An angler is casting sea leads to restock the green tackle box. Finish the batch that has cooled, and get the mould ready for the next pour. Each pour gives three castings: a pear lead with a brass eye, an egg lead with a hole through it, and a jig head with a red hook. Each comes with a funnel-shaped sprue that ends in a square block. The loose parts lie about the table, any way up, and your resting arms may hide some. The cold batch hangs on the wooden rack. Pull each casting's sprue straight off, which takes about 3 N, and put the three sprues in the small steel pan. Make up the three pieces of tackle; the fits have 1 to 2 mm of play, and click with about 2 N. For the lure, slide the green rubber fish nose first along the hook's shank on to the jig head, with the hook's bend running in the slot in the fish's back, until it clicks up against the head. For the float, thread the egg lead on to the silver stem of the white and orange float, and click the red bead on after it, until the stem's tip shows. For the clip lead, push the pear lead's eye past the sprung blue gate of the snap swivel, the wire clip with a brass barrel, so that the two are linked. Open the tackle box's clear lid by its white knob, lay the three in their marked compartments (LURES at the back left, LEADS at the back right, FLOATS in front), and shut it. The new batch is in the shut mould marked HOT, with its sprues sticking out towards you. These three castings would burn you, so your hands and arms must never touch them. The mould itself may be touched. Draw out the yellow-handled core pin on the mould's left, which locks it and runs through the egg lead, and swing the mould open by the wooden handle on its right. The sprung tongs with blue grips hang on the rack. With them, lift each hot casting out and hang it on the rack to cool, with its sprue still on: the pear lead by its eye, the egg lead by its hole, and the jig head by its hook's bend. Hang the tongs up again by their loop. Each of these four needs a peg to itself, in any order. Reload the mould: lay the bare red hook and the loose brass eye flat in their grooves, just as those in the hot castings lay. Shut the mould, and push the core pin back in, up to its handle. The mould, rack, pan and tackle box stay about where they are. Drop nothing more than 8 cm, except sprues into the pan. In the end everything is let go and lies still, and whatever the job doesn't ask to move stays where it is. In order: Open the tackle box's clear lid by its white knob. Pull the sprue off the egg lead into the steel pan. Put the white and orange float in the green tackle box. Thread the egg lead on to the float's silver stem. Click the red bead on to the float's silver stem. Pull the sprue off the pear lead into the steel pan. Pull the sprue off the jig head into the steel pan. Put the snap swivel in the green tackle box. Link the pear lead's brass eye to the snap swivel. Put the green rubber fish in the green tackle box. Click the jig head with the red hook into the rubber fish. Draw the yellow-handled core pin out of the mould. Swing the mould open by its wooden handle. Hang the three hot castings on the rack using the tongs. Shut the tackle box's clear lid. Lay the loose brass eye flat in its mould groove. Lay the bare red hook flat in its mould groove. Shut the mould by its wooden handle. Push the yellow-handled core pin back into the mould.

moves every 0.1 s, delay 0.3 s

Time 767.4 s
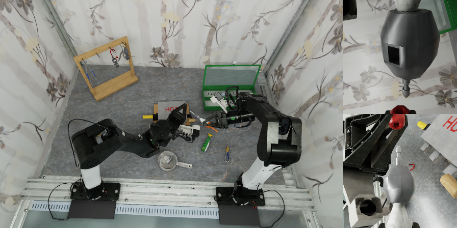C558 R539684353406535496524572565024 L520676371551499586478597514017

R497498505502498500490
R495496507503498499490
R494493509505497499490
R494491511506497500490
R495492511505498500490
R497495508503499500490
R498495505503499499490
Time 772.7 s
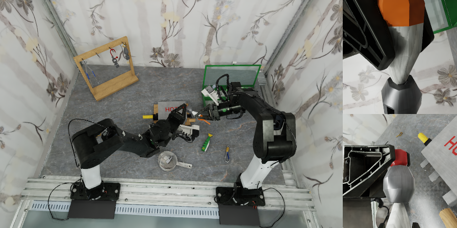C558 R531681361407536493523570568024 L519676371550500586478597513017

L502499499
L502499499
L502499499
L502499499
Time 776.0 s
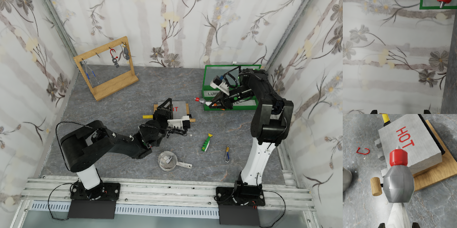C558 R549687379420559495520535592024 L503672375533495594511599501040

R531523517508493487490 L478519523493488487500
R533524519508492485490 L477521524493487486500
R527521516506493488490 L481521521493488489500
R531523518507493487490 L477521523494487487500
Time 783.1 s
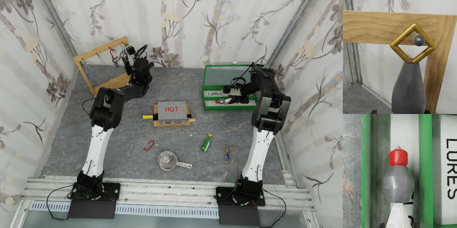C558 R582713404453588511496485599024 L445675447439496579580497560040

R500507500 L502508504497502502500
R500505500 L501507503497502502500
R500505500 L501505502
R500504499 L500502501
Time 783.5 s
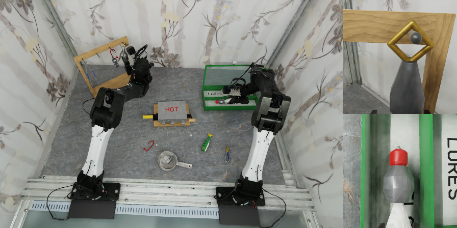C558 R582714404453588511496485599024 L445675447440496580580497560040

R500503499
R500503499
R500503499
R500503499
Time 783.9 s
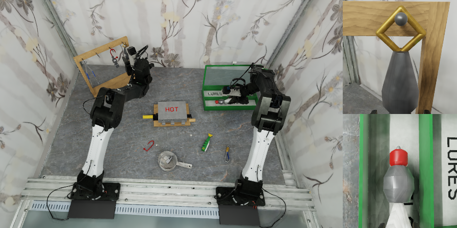C558 R582714405453588512496485599024 L446677448441497581581500559040

R500503499
R500503499
R500503499
R500502500
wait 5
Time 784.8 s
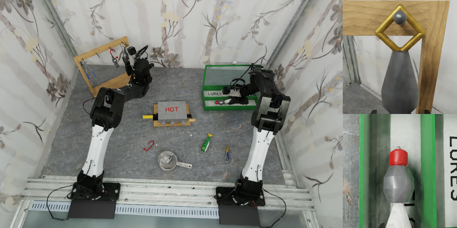C558 R582715404453588511496486599024 L446677448441497581581500559040

hold
R501498500501500500514 L500501499500500500460
R501498500501500500509 L499500499500500500460
R500499500501500500507 L500500499500500500482
L500500499500500500483
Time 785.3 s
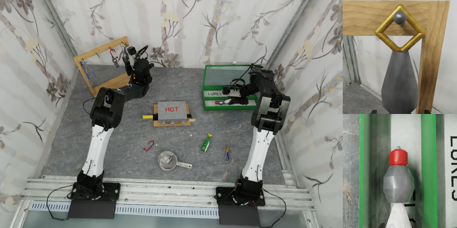C558 R582715404453588511496486599024 L446677448441497581581500559029

L500501499500500500483
L500501499
R500498500
R500497501
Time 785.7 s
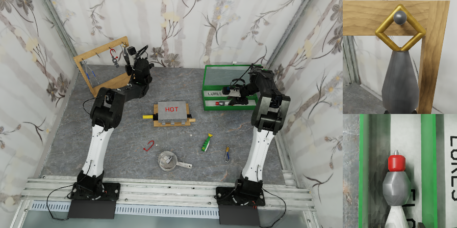C558 R582715404453588511496486599032 L446677448441497581581500559018

R500496501
R500496501
R500496501
R500496501
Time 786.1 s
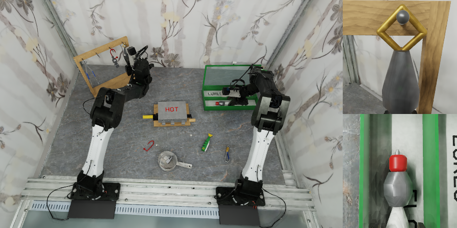C558 R582716404453588511496486599032 L446677448441497581581499559018

R500496501
R500496501
R500496501
R500496501
R500496501
R500497501
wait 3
R504485498 L500508500
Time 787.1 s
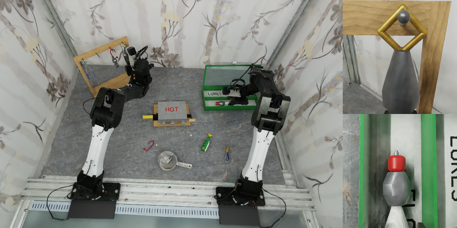C558 R582715404453588511496485599032 L445677448441497581581499559018

R507470497499500500500 L500516501
R507471497 L500515501
R509466494 L503516500
R508467489496499501500 L506517498
R505477489496499501500 L506512498504500498490
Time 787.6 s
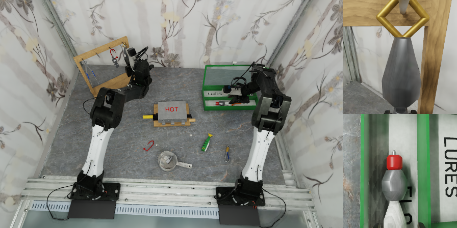C558 R583710405454588513497484599032 L445679447441498581581501559018

R503490490496499501500 L514506487504501498490
R499508488493498501500 L521499475504502498490
R498511491494498501500 L528492466505503497490
R499510494495498500500 L525475474509503496490
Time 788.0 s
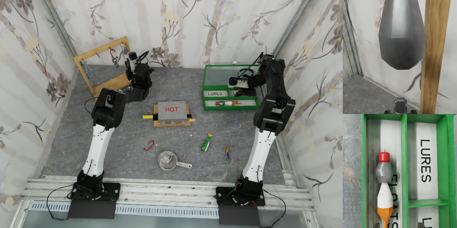C558 R586698406454587516497481598032 L445686447441500581581505559018

R500510496497499500500 L522459474511505494490
R500510498 L517457470510508493490
R500511498 L516465462506510493490
R500511498 L516468475507509493490
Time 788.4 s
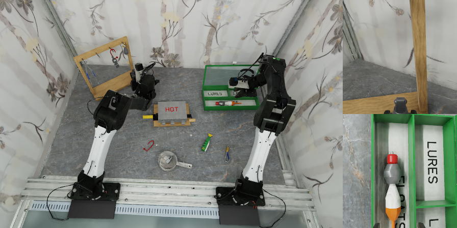C558 R586697404453587513497484599032 L452696437445506583583513554018

R501510499 L522472476507511492490
R501508500 L524478473505513493490
R501505501 L524482464502515494490
R501502501 L521477475504512493490
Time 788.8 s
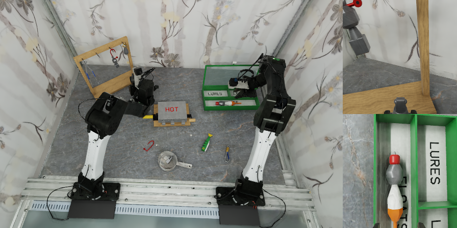C558 R586698403453587512496485599032 L454692425451509587587514548018

L523476477504512492490
L523480474503512493490
L524486465500514494490
L523484475501512494490
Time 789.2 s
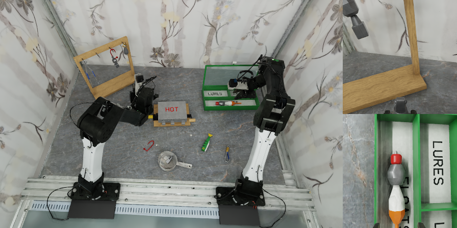C558 R586700403453587511496486599032 L458693414462514591592516536018

L523483476501512493490
L524486474500512493490
L524490465498513494490
L523488474500511494490
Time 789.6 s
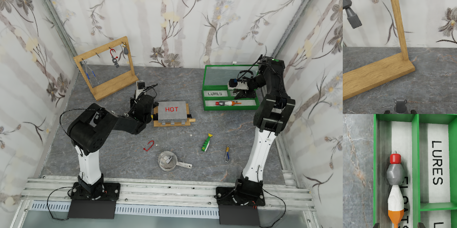C558 R586700403453587511496485599032 L463693403473520594596518523018

L523488475500511494490
L523491473499512494490
L525493465497513494490
L523489474499511493490
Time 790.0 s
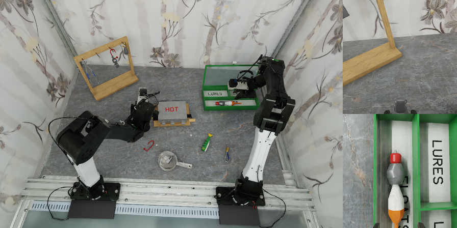C558 R586700403453588511496485599032 L468694392485526595598519510018

L523490475499511493490
L523494472497511494490
L525496465496513494490
L523492473498510494490
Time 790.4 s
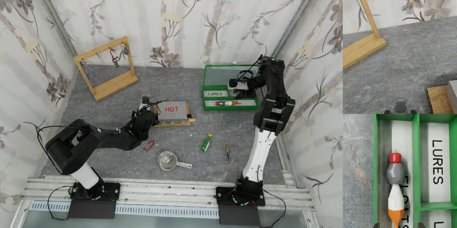C558 R586700403453588511496486599032 L472695382496532595598519497018

L522493474497510494490
L522496472496510494490
L525498465495512494490
L522496473497510494490
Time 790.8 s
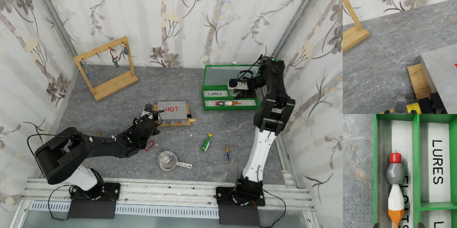C558 R586700403453588511496486599032 L477697371508539592597519484018

L521497474496510494490
L522498471495510494490
L526498465494512494490
L523495473496510493490
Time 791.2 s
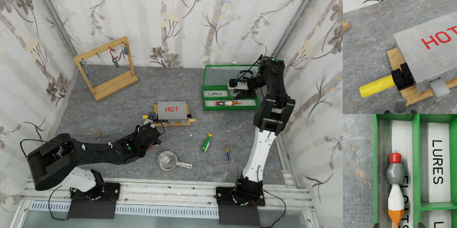C558 R586700403453588511496486599032 L482699360518545587594518471018

L522498474495509494490
L523500471494510494490
L528500464493512494490
L523496473495509493490
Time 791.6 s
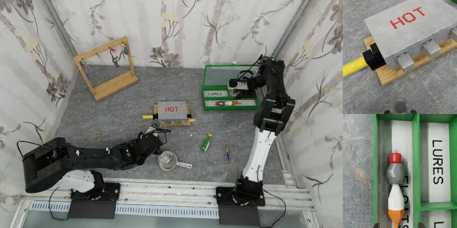C558 R586700403453588511496486599032 L487702350529551581590515459018

L522497474495509493490
L524499472494509493490
L528500467493511493490
L525498473494509493490
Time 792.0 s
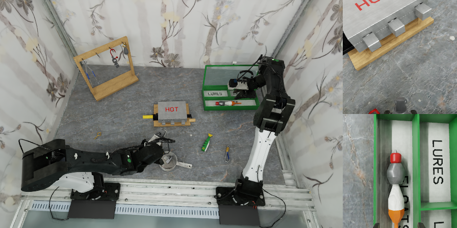C558 R586700403453588511496486599032 L492705340537557573584513447018

L522498479495507494490
L521497482496506494490
L522497482496506494490
L521495484496506494490
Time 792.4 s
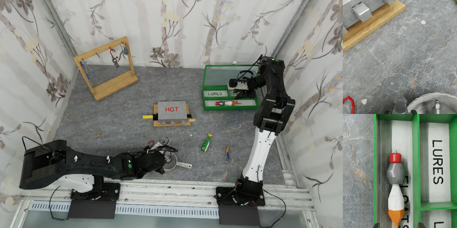C558 R586700403453588511496486599032 L497708331545562564578509438018

L520494487497504494490
L519492489497503494490
L519491490498503493490
L519489492498503493490
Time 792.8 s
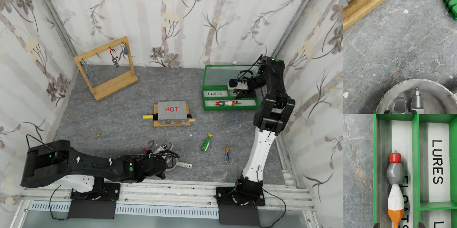C558 R586700403453588511496485599032 L499711325548565559573507432018

L520489492498503492490
L521489492498503493490
L520488494499502492490
L519486497500501492490
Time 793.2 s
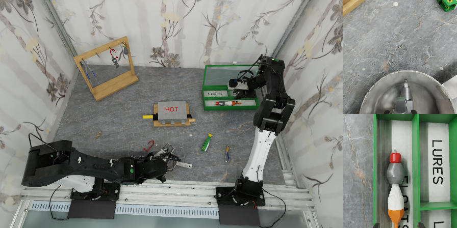C558 R586700403453588511496485599032 L500712322550567555571506430018

L518485499500500492490
L518484500500499492490
L518484500500499492490
L518484500500500492490
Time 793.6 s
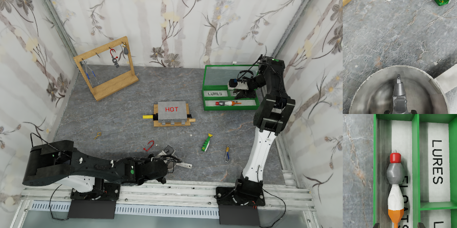C558 R586700403453588511496485599032 L500713320550568553569505428018

L515486500500500493490
L510491500500500494490
L506495500500500496490
L503497500
hold
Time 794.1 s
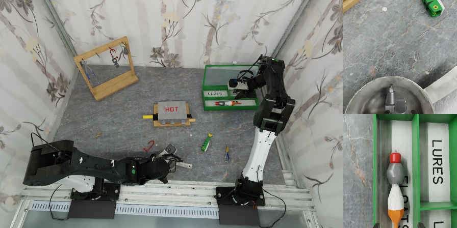C558 R586700403453588511496485599032 L504711320553566553569501428018

hold
hold
hold
R497501492498507499500 L499501500500500501522
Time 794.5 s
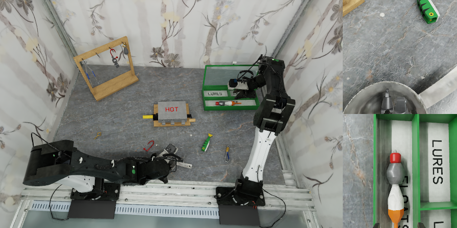C558 R586700403453588511496485599032 L505709320555564553570499428018

R495503485496514499500 L499501500500500501522
R495502478495521498500 L499501500501500501518
R497489483499524495500
R498483488502525494500 L491488502502497501500
R497485490502525494500 L482476503503495501500
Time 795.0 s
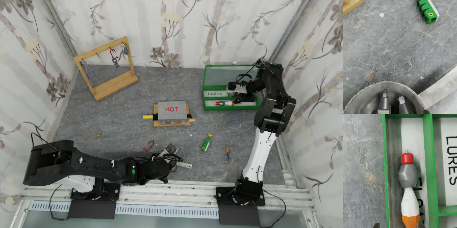C558 R585705398453588507503494600032 L505709320555564553569499428039

R498490495502520496500 L481473504503495501500
R499493495501519496500 L478478518506490501500
R499493495501518496500 L473491530507487504500
R498493490500518496500 L468498540508484506500
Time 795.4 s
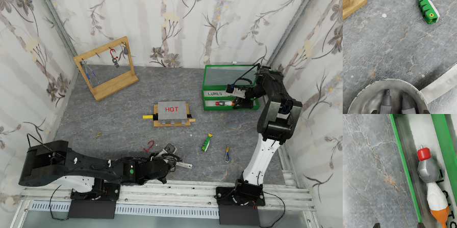C558 R583704390459590511525499597032 L504706320555564554570499429039

R498490495502513497500 L474497532507487504500
R499490495503514497500 L474496531508488504500
R499492492502516497500 L473495532509488504500
R498493488500517497500 L469494540510485504500
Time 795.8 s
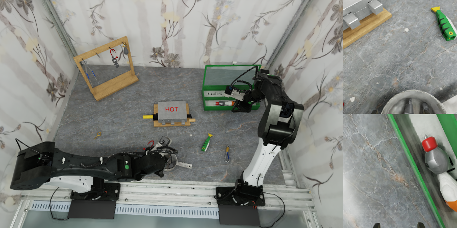C558 R583705386463592513540503592032 L499701328549560562578502437039

R497491488500518497500 L468492542511484503500
R497491489501518496500 L469491542511485503500
R497493488501518496500 L470492540511485503500
R498493488501519496500 L470492540511485504500
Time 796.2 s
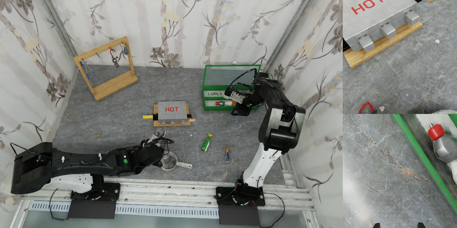C558 R582705381467593514553506585032 L493699338540557572585507448039

R498494488501519496500 L471494540511485504500
R499494488500519497500 L471494540510485504500
R499495488500519497500 L471492540510485504500
R499495488500520497500 L471490540511485503500
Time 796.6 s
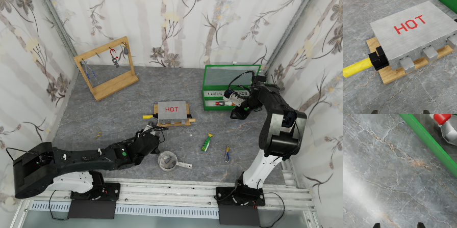C558 R581705376472595514566508575032 L485696351528550582592511462039

R498495487500519496500 L473488540511485503500
R498495487501519496500 L474485541512485502500
R499495488501519496500 L475482542512484502500
R499496488501519496500 L475480542513485501500
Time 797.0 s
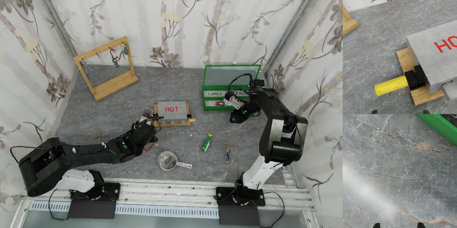C558 R580706370477596513578510562032 L477696363513544589596516478039

R499496488501519496500 L474480542513484501500
R499497487500520496500 L473481541512484501500
R499496487500520497500 L474482540512484501500
R500497486500520497500 L473481540512484501500
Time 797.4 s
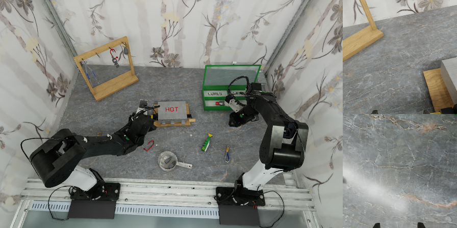C558 R579706365482598512588510547032 L470694376499536593598519494039

R499497484500520497500 L472483539512484502500
R499498483500519496500 L472483538511484502500
R499498483499519496500 L471484538511484502500
R499498483499519496500 L471484538511484502500
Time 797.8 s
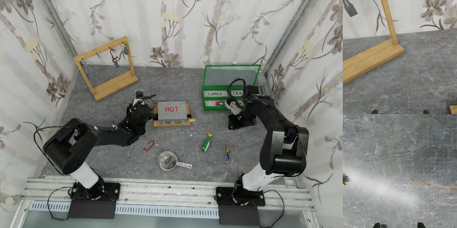C558 R578707360486598511595510531032 L463691389484527595598519511039

R500499482498519496500 L470485536511484502500
R500499481498520497500 L470486536510483502500
R500499480498520497500 L470486535510483502500
R500499481498519496500 L471486535509483502500
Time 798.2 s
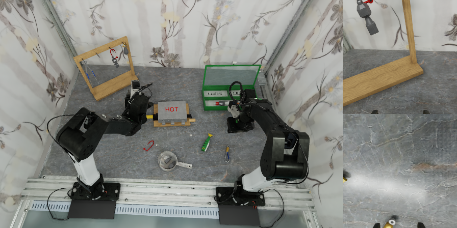C558 R577707354491599508599508514032 L456688402470517594595517527039

R499499481498518496504 L471489531508484502500
R500499483499517496500 L473492527507485502500
R501500485500515496500 L476494522505487502500
R502499488500513497500 L479496518504489502500
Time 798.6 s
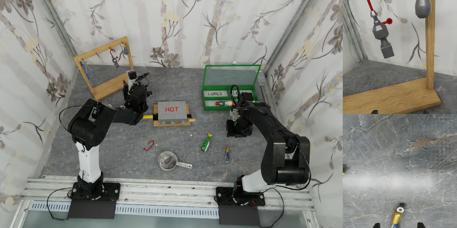C558 R575708349493600504600507497032 L450684415455508589589514543039

R502499490501511497500 L482497514503491502500
R502499493501508497500 L485499510502493502500
R501499491501508497500 L488502505500495502500
R501499490501508497500 L491503502499496502500
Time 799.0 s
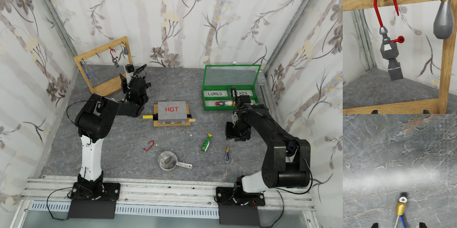C558 R575708345495600502598505483035 L445681423446502584584510554039

R501499489501509497500 L493504501499497502500
R501499488500510497500 L493504501499498502500
R501500489500510497500 L494505501498498502500
R501500489500509496500 L494505501498498502500
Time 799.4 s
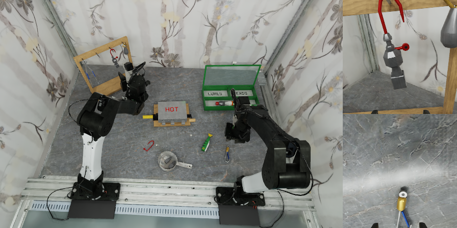C558 R574708343496600500597504476035 L443680424443500582582509557039

R502500492501507497500 L494505501498498502500
R503499495502504497500 L496503500
R504499497503503497500
R504499497503502497500
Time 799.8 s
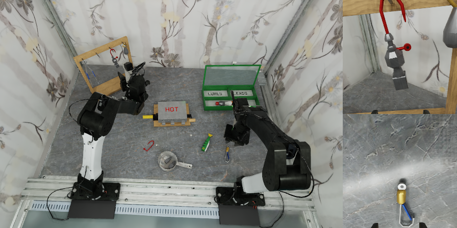C558 R573709340497600497595502468035 L442681425442500581581510558039

R503499497503501497500
R503498498503501497500
R502498500503500498500
R502499501
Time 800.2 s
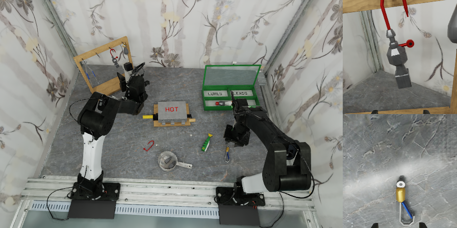C558 R574709339498600497594501466035 L441682425441500581580512559039

hold
hold
hold
R500500502
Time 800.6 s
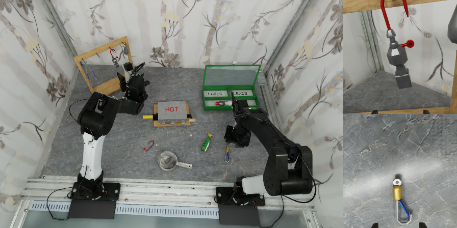C558 R574708338500600498594500465035 L441681425441500581580512559039

hold
hold
hold
hold
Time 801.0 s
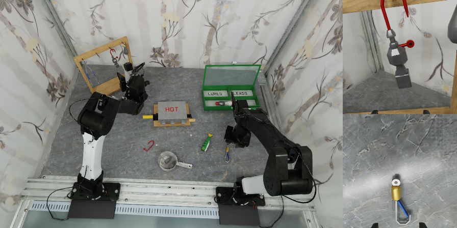C558 R574708338500600499594499465035 L441681425441500581580512559039

hold
R498510500 L494499509503501496500
R496520499 L488500518507501493500
R495527499 L483501526509501490500
R495527501 L481509528508502490500
R496520504 L488512521505503492500
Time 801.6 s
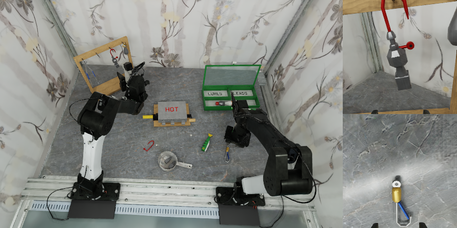C558 R574710338500600499594500465035 L441680425441499580580510559039

R497515506 L493512518503503493500
R497512506 L495511516503504494500
R498512504 L495510516502503494500
R498511501 L493513514501503495500
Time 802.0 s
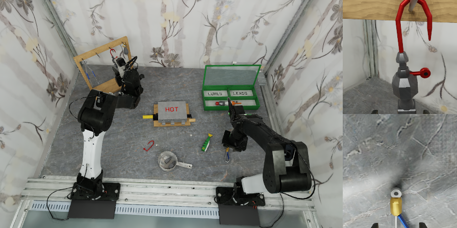C558 R573717337500600499594499466035 L434679433439497579579496561039

R498509501 L494513512500502496500
R498510500 L497513508499503498500
R499511500 L500513506498503499500
R499513499 L501513504497503499500
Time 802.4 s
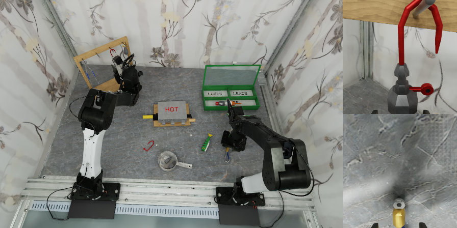C558 R573719338500600500594500466035 L433678436439496579579488560039

R499512500 L501513504497502500500
R499509500 L500513503497502500500
R499506500 L500512503497502500500
R499504500 L500511503497501500500
